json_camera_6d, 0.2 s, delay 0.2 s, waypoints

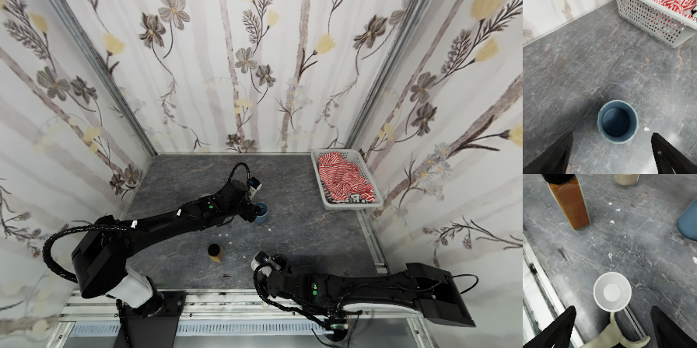R 9 352 677, -58 6 82, 64 -59 49, 78. L -34 117 749, 49 2 87, 73 53 -43, 84. Camera 804, 1 -63 -77
{"right": {"position": [0.009, 0.352, 0.677], "rotation": [-0.515, -0.802, -0.302, 0.636, -0.594, 0.493], "gripper": 0.078}, "left": {"position": [-0.034, 0.117, 0.749], "rotation": [0.468, -0.849, -0.247, 0.732, 0.529, -0.429], "gripper": 0.084}}

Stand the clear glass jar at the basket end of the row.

{"right": {"position": [-0.019, 0.347, 0.693], "rotation": [-0.482, -0.803, -0.350, 0.606, -0.594, 0.529], "gripper": 0.078}, "left": {"position": [-0.144, 0.146, 0.673], "rotation": [0.110, -0.993, -0.043, 0.981, 0.115, -0.158], "gripper": 0.082}}
